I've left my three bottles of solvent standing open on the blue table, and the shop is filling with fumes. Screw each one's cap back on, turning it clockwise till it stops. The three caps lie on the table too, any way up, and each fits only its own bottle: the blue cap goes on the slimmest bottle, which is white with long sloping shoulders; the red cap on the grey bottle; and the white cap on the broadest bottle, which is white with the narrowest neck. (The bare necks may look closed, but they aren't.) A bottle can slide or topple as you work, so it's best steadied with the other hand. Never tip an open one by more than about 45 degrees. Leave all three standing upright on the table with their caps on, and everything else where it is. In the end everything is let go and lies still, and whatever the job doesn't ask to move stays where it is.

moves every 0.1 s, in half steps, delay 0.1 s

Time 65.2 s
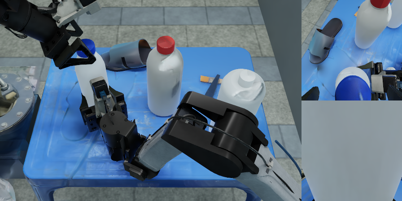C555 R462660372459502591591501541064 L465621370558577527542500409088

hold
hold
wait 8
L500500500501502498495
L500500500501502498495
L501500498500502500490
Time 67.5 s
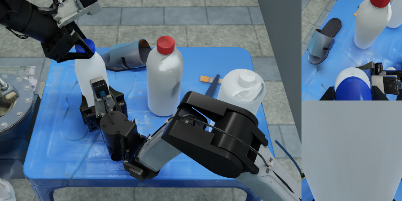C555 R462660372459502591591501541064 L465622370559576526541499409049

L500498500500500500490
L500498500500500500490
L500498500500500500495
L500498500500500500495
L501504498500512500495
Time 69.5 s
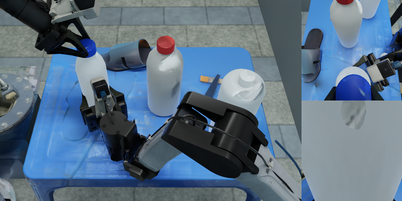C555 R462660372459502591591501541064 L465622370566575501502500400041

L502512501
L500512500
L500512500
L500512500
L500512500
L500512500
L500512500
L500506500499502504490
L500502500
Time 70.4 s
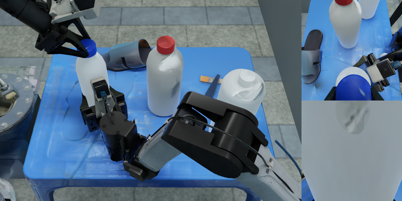C555 R462660372460502591591502540064 L465622370566575500500500400041

R498500499501498498529 L500502500499502504527
R498500499501498498529 L500502500501502504527
R498496499499500502522 L498498501499496502515
R497470505504504509500 L494484500501490502500
R498464506505504512500 L494482500499488502500
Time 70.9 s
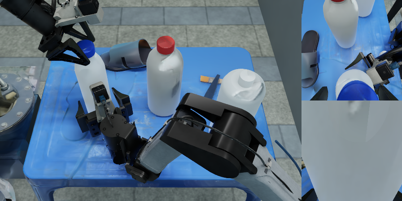C555 R462665371457507590590497543091 L466625370565576496495500400066

R498464508505504512500 L492482498499488502500
R509468482504504509500 L480474499500490500500
R520474456502504507500 L466466497500490500500
R534480434501504504500 L456458501502494499500
R535476422501504504500 L448454509509494498500
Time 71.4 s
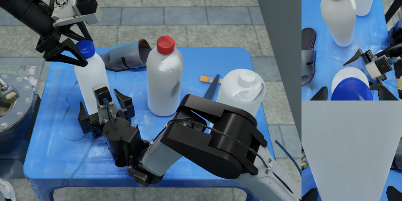C555 R464665368458505590590498543091 L464623368564577495497496400066

R532470434492500500462 L470462513519488507526
R532472448483496495462 L496474514525480517526
R531470459476494496483 L526462505532474519512
R528470458473492499500 L546446489535472517500
R523480452471490499500 L556442490532472511500
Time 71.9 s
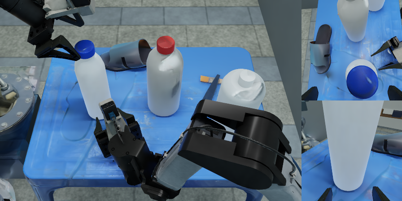C555 R472666356457519588589492545054 L463617372559580513503515401091

R521484450471488499500 L554448498530470506500
R512484462478490505500 L534470503517472505500
R512484462479490503500 L533474509516472500500
R517492457474490497500 L539466516523472498500
R517490459478490498500 L536464512522476495500
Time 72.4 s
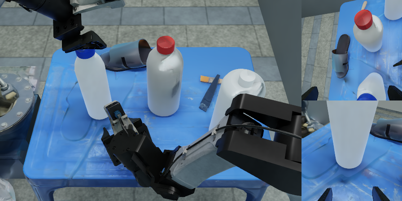C555 R476666350455536581586493551054 L475608372555576535510535407091

R513484458477490502500 L539458510522476493500
R518492455474490497500 L543456517525474490500
R519494458476490496500 L543460517523476490500
R515490456476490498500 L543464517522476487500
R518494455474490495500 L541462523522474487500
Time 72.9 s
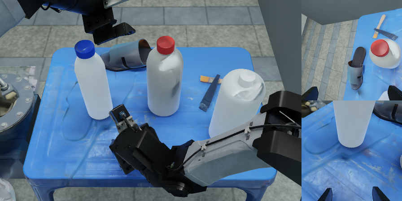C555 R482668342455556570581493558054 L489599376555563555520554418091

R517494457476490496500 L540462521520476487500
R508488469483494502500 L523476516513480489500
R505488472485496502500 L516484519511480490500
R508490475487496501500 L516492519508482492500
R506486479489496503500 L518492517508484492500
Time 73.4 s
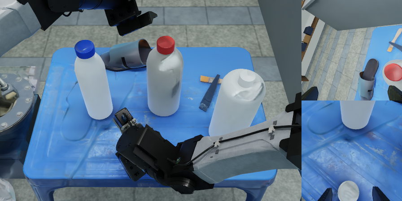C555 R486670336457567560578495562054 L498593378555551566529562427091

R503482482491498504500 L516500517506484493500
R503486482491498504500 L514506518503486495500
R502486486493500504500 L512510518501488496500
R501482488493500504500 L510508517501488496500
R501482488493500504500 L511504515502488494500
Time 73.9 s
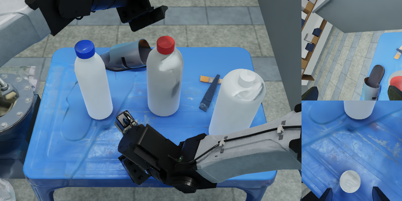C555 R487671333457572554577497564054 L502589379554544572535566433091

R499480489495500505500 L513500514504488493500
R496478493497500505500 L509500513502490494500
R493476496498500508500 L503506511499492496500
R490474499500500508500 L499508512499492498500
R492474500500502508500 L499506510499492498500
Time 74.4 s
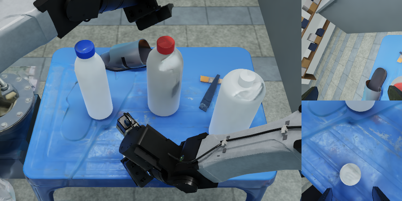C555 R489672331459576551576498565054 L505589380553541574538567436091

R491474502502502509500 L499506510499494498500
R491474502502502509500 L499504510499494496500
R493478502500502506500 L500502508499494496500
R494486500 L499504504
R496494501 L499506502
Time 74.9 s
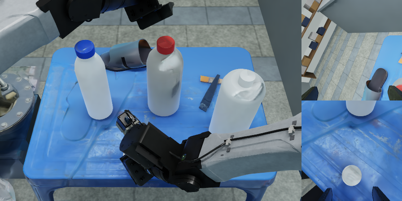C555 R488669331457574551576500565054 L504589381551541575540566437091

L500506500
L500506500
L500504500
hold
hold
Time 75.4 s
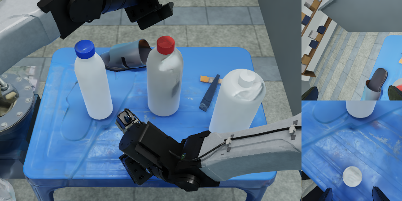C555 R488669331457574551576500564054 L504589382551541576541566437091

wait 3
R494516507
R489530512
R488542515
R497548512
R502546509500498494500
R501540513
R503544513500500494500
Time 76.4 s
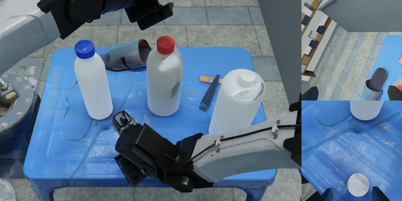C555 R484671332453572551576503565054 L504589382551541576541566437091

R509548513499500489500
R507544514498500491500
R504538516500500494500
R502536515
R505534512500500494500
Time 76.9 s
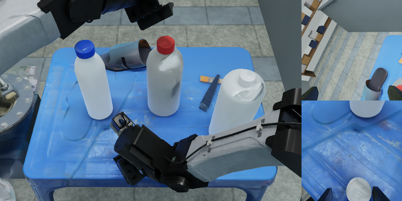C555 R483675334454573551576503565054 L504589382551541576541566437091

R506530510500500494495
R508526510502500494495
R506522510502500494495
R508524508500500492495
R510524509500500492495
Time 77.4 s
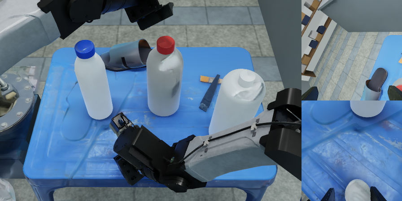C555 R483676334454573551576503565048 L504589382551541576541566437091

R511524505500500494495
R510524503500500494495
R509516498499500496495
R504500499500500500495
R502496499500500500495
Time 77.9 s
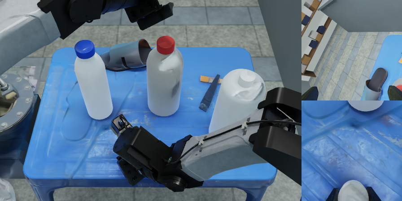C555 R484680335456574551576500565037 L504589382551541576541566437091

R502498499500500500495
R502498499500500500495
R502498499500500500495
R502498499500500500495
R502498499500500500508
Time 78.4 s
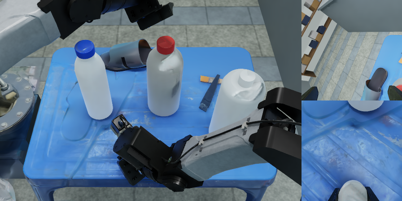C555 R484680335456574551576500565034 L504589382551541576541566437091

hold
hold
hold
hold
hold
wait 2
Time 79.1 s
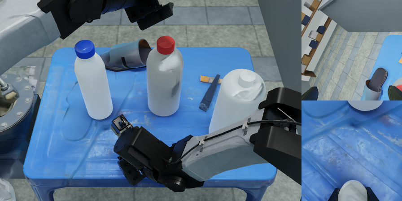C555 R484680335456574551576500565034 L504589382551541576541566437091

hold
R500482500
R502466499
R499440498
R494416500502500507500
R505410495505486503500 L507514489499500498500
R515406491508474502500 L513528481498498493500
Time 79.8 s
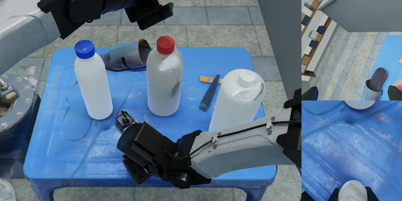C555 R488673333459577549576498565034 L504590382551541576541566437091

R514426493508472500500 L514528479498498493500
R529446485507466496500 L510516470499494489500
R543460476507460489500 L506502469500492484500
R539466477504464491500 L502496469500492484500
R535454478509462496500 L502498468500492484500
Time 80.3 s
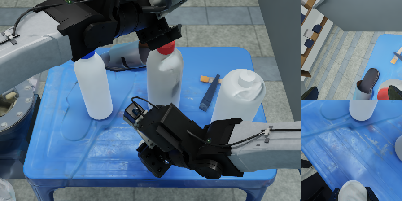C555 R496659331452576545563494577034 L509600378552543574542563435091

R541454476510458494500 L503502466501490482500
R541462476508462494500 L502502468500492484500
R539456477511460497500 L502506468498490483500
R546460475511460497500 L505508466499490479500
R546464475511462497500 L505506464501490480500
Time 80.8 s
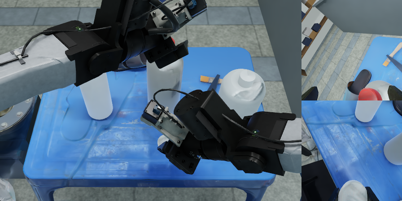C555 R507649328446575539546487588034 L512607373552540575548559435091

R545460477513460499500 L504512462499490479500
R552462476513460497500 L504514460500490477500
R556462475515460498500 L505516458498490477500
R553458479517462498500 L508524453496490474500
R555460481517464498500 L511526451497490472500
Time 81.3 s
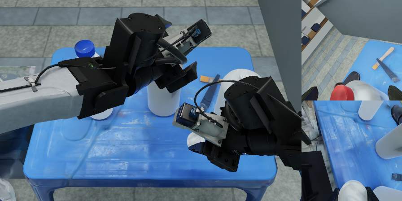C555 R521641324441573535529478593034 L516615365554535576555554436091

R556458484517466498500 L511532449497490472500
R551448493515470500500 L511536449495488472500
R546436499516474502500 L513540450493488471500
R542428507518478503500 L517548451493486471500
R517442505515480504500 L508540471492488481500
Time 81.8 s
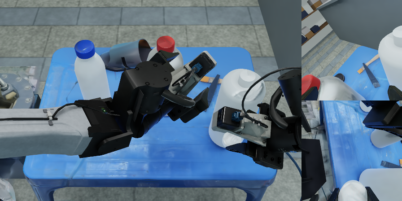C555 R538636323442575533518472594034 L521624353558525577565542437091

R515444514509482504500 L509552473492488483500
R525442521501488502500 L516548471493486478500
R535440534499494502500 L527562460492488475500
R516450527503490503500 L515554473491490485500
R514454533498488506500 L514554479492488483500
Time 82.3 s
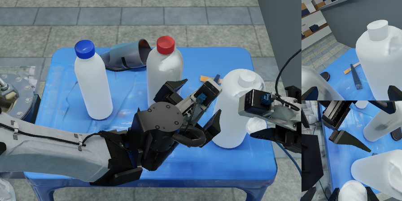C555 R547627326444576533517471594034 L527634345558519579572532439091

R520454542490490506500 L523548481496486476500
R526450558488492507500 L534566472494486476500
R511460546496490507500 L518558480493488488500
R508466550495488511500 L519548490496484482500
R509466552491486512500 L528536497499482473500
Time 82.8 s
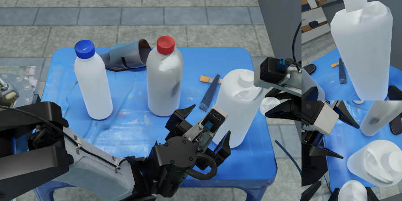C555 R554622333444579524517482597034 L532646340557514581578521442091

R512468565488486513500 L536552495498482477500
R506476555491488512500 L532538496497486481500
R500478549496488514500 L528518505500486477500
R497480545497488512500 L527508509500486475500
R495486542497488512500 L525512508502486478500
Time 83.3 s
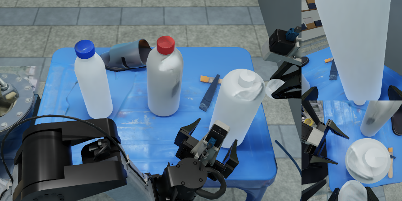C555 R557620342440579513512493599034 L537657339552508585584512448091

R496488538497490512500 L521512506501490482500
R496488532497492512500 L519506505500490484500
R494488531497494510500 L517502505500492485500
R494490530499496510500 L518500503500494485500
R494490530497496510500 L518502503500494485500
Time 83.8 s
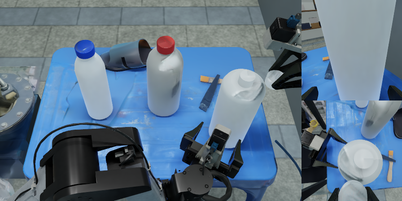C555 R557619346438578507507497600034 L540661341547504588588506453091

R495490528496496509500 L518504503500494485500
R495492526497496510500 L516500502501494488500
R494494521500498508500 L513494499501496490500
R494492517500500508500 L511490499500498492500
R494490515500500508500 L511488499500498492500
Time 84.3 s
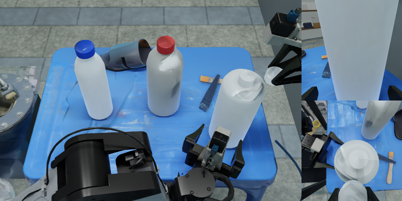C555 R558619348437577503505499600034 L541663341545502589589503455091

R494490515500500508500 L513488499500498492500
R494492515500500506500 L513488499500498492500
R495496513 L509490498
R496496507 L504496499
R497498503
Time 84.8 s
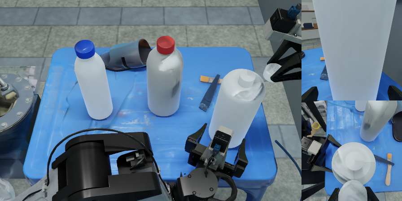C555 R557618350435576504505499600034 L542662341545500589589501455091

hold
hold
hold
L508500510
L516500519
L519500530
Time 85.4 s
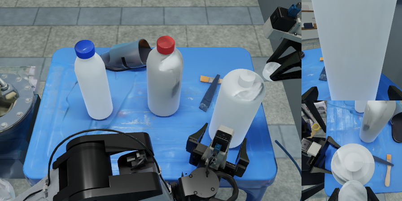C555 R557618350434575504505499600034 L543661341544499590590499456091

L516504535
L511506536
L506506531
L506506526
L508506525
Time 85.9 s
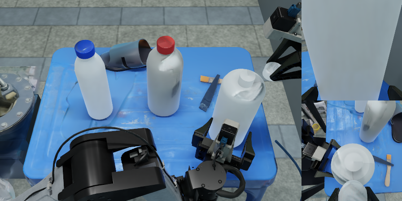C555 R557618350434575504505499600034 L547661345544499590590498456091

L507506527
L509506529
L509504527
L510504525499506504500
L510504519499506504500
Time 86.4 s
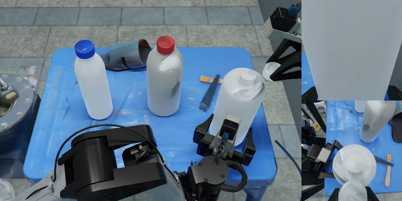C555 R557618350434575504505499600034 L547661348542499591591499458091

L509504515499506502500
L509504513499506502500
L508504510499506502500
L508504510499506502500
L508504510499506502500
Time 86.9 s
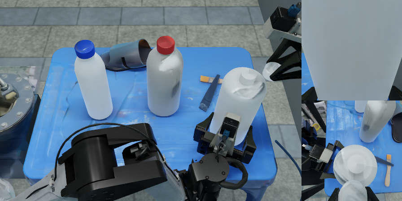C555 R557618350434575504505499600034 L548661349542499591591499458091

L506504508499506502500
L505502503499506502500
L504502499
hold
L501500496
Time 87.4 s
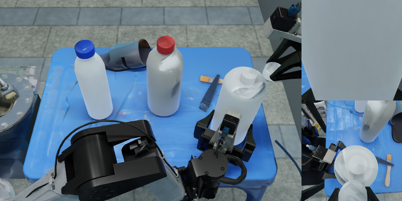C555 R557618350434575504505499600034 L548662350544500590590499456091

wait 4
R493500502 L503500505
R487500503499498502500 L507500512
R480498505499496502500 L508500510
R471498507499494502500 L506496508
R466496510501492502500 L505496503
R466496510501492502500 L503496503
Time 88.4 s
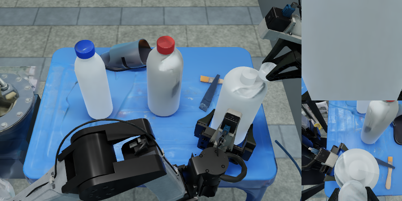C555 R554618351434575501502500600034 L549662351545501589589500455091

R468496510499494502500 L503496503502498499460
R471496509499496502500 L503496503502498499460
R475496510 L503496503502498499460
R480496507501498502500 L499496502500498500460
R484494506 L499498502500498500460
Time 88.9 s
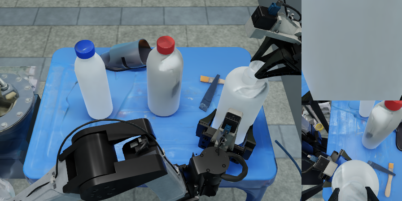C555 R549618352434575498498500600034 L549662352545501589589500455087

R486494507 L498496501
R488506505 L498496501
R490520506
R492530500
R494534492
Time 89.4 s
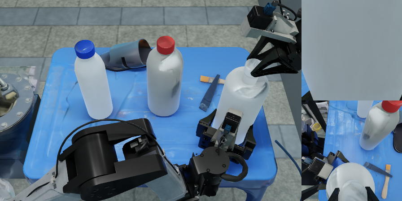C555 R548620353434575499497499600034 L549662352545501589589500455087

R495526495
R495520495
R497526495
R497532495
R498532493494498498500
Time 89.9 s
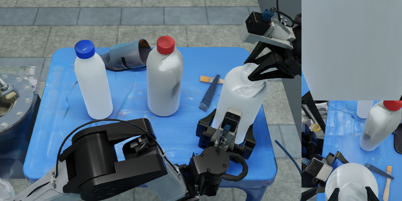C555 R547622353433574501498497600034 L549662352545501589589499455087

R500532494493498496500
R502532492491498496500
R502532492491498496500
R502532494491498496500
R502532494491514496500
R501532496493532496500
R502532494489546495500
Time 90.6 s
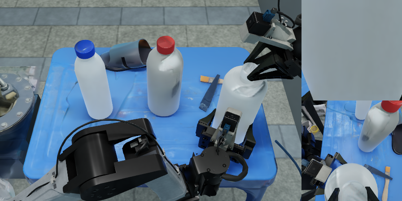C555 R547622354432573505501494600035 L549662352544500590590498456087

R501532496484554498500
R501530496480558497500
R503530495480560499500
R503530495478562498500
R503530495480562499500
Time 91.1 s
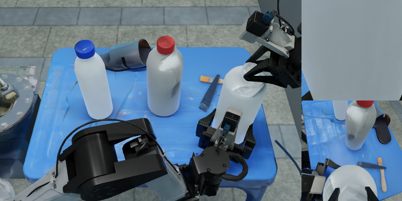C555 R547622354436571528532492595034 L549662352544501590590499456087

R503530495479562501500
R503528495481562501500
R502528492481562503500
R502528492482562504500
R502526492484562504500
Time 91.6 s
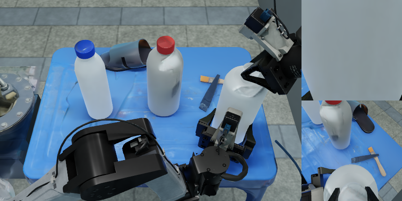C555 R548622355450572547564494577034 L549662352544501590590500456087

R502526492486562507500
R502526492488562507500
R502526492488560507500
R500526492488560507500
R500526492489560510500
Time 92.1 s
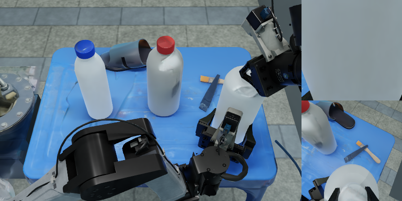C555 R549623355470573562587495548034 L549662352544501590590500456087

R500524492491560510500
R500524492491560510500
R498524491492560508500
R498524491492560508500
R498524491494560509500
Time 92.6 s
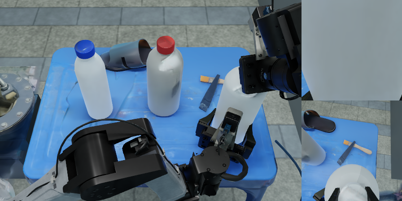C555 R549623356493572569599497513034 L549662352544501590590500456087

R498524491494558509500
R496524491496558509500
R496522493496558509500
R494520492497556510500
R494518492499556510500
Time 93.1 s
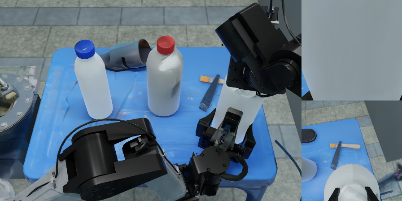C555 R550623355519573566597497476034 L549662352544501590590500456087

R494518492499556510500
R491516494501556511500
R491514494503558511500
R491514494503558511500
R489512495505558512500
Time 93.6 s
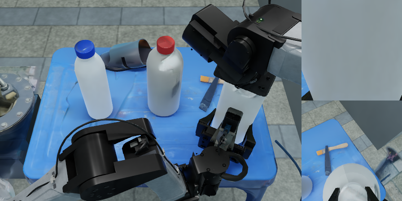C555 R551624355541573554582496443034 L549662352545501589589500455087

R489514495507558512500
R487514495507542512500
R486514496507524512500
R487514495504512509500
R487514495498506506500
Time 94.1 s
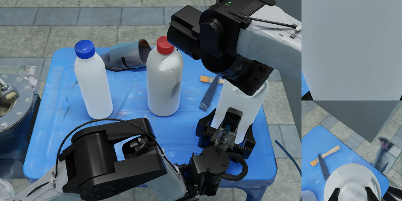C555 R552624354552573544564500424034 L549662352545501589589500455087

R487514495497504505500
R487514495
R489514495
R489512495
R491512496
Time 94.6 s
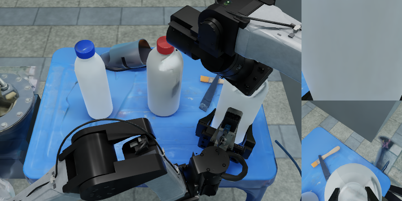C555 R551624354553573543562501422034 L549662352545501589589500455087

R491512496
R491512496
R491512496
R491512496
R491512496
R491512496
R491512496
R491512496
R491506496
R491502496
R491502496495498503540
R491502496497498503540
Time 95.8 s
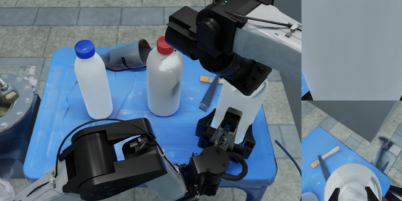C555 R551625354553574542562500422044 L549662352545501590590500455087

R502492501502498501526
R513482507509500498508
R514478510509500496500
R516478510510500494500
R516478510510500494500
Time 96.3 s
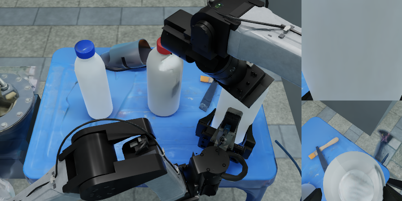C555 R548628352550578538563499422081 L549662352545501589589500455087

R516480510510500494500
R513480507509482496500
R509482506506466500500
R513486499499452496500
R514492495494446490500
